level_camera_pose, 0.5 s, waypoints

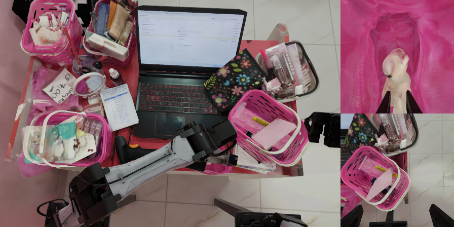R 355 553 132, 3 90 43, 100 0 -8, 95. L 62 779 82, 6 100 -3, -24 -1 -97, 23. Camera 860, -3 96 28, 100 3 0
R589638283503590543600500492095 L516695270506600497476499403023

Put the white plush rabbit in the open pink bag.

L516695270507600498477500403038
